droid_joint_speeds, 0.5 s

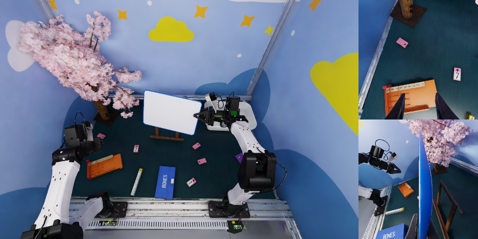R joints 0 93 75 -16 -79 -13, 374 -142 310, 16 98 -10, 92 -18 -35, 7. L joints 12 55 55 -49 1 1, 264 362 210, 64 13 -75, 19 -98 0, 40. Camera -135 -51 894, 63 -1 -78, 0 -100 1

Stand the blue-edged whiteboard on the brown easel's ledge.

[0.09, 0.59, 0.23, 0.00, 0.06, -0.46, 1.00, 0.00, 0.00, 0.00, 0.00, 0.00, 0.00, 0.57]
